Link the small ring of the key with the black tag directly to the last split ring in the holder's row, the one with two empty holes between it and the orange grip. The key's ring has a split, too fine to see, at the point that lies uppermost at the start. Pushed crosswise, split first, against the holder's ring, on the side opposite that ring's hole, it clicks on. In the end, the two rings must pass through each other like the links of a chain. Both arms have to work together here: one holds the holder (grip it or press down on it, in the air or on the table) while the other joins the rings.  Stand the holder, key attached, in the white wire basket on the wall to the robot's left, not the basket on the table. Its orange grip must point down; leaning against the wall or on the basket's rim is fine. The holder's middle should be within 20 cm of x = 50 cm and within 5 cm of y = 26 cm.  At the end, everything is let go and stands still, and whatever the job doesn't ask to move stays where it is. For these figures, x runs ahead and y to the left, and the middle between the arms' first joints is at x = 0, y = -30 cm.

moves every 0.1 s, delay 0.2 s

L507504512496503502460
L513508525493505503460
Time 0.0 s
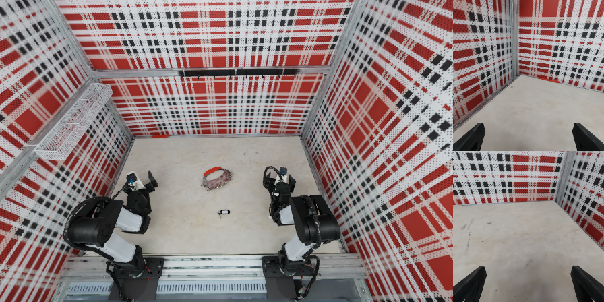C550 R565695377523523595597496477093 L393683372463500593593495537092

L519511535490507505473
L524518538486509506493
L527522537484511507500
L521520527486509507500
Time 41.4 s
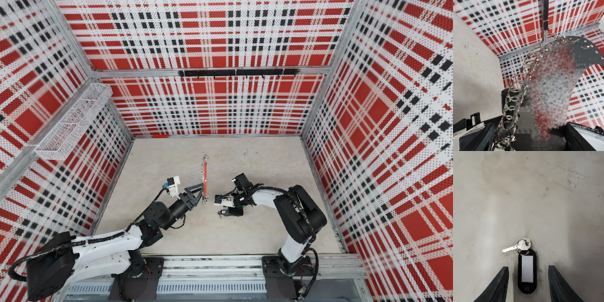C550 R495717339439579498498501600044 L476659341571493570517405473071

R499509498
R499507498500501499494
R500506498500501499494
R500505498
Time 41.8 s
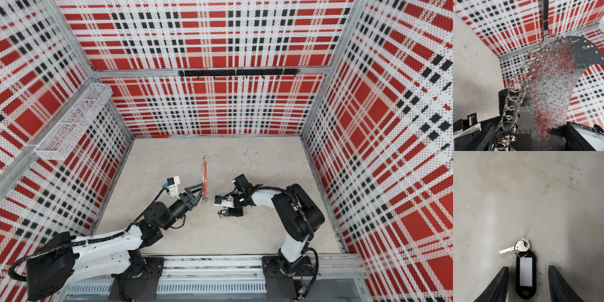C550 R495719340439579498498501600042 L476659341571493570517405473071

R501505498
R501505498
R501505498
R501504499500500499468
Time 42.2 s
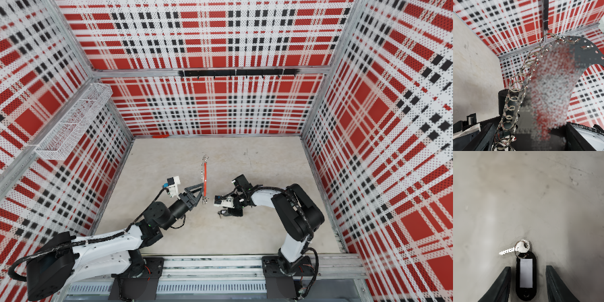C550 R494719339438579498498501600039 L476659341571493570517405473071

R501503500500500499468
R502503500500500499486
R502503500500500499487
R502503500500500499487
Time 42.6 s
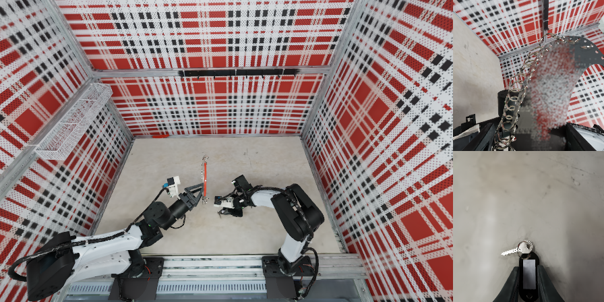C550 R494719339438579498498501600021 L476659341571493570517405473071

R502503499500500498487
R502503499
R502503499
R502503499
R502503499
R502503499
R502503499
R502503499
R503503499
R502503499
R502502499
R502502499
R502502499
R502502500
R501502500
R501502500
R501502500
hold
R501502500
hold
R501502500
R501502500
R501495500501501504490
R501488500503501508490
R501478500505501515490
R500467500507501521490
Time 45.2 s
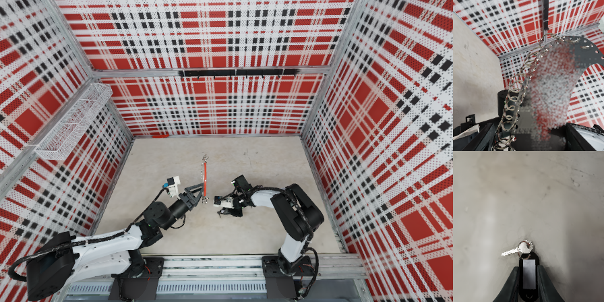C550 R494719339438578499498500600021 L476659341571493570517405473071

R497454503509501526490
R492443508512500530490
R486427518519498532490
R484416526524496532490
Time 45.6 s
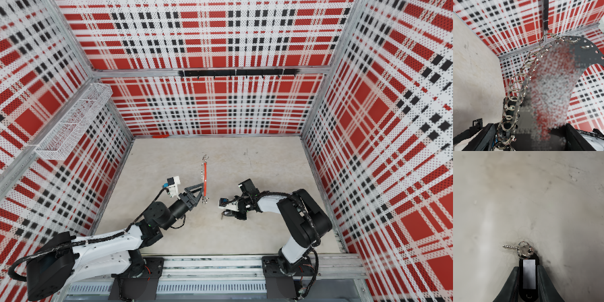C550 R498717337430571504503497600021 L476659341571493570517405473071

R485428521521495526490
R488427521522494523490
R491423523525494520490
R491430520523494518490
